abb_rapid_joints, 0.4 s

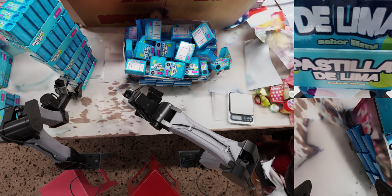R joints 54 88 74 -46 23 -14, 274 -41 177, 58 14 -80, 74 -50 44, 92. L joints 22 116 30 72 35 8, 420 374 56, 94 -25 -22, -26 -97 1, 81. Camera 61 -43 844, 31 0 -95, -2 -100 -1
T_ROB_R: MoveAbsJ [53.6,87.9,73.9,-45.7,23.0,-14.5], vmax, fine, tool0;
T_ROB_R: g_MoveTo 92.0;
T_ROB_L: MoveAbsJ [21.6,116.5,30.0,71.9,35.3,8.1], vmax, fine, tool0;
T_ROB_L: g_MoveTo 81.5;

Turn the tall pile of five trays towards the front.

T_ROB_L: MoveAbsJ [17.5,113.3,22.9,76.2,25.8,5.5], vmax, fine, tool0;
T_ROB_L: g_MoveTo 64.4;
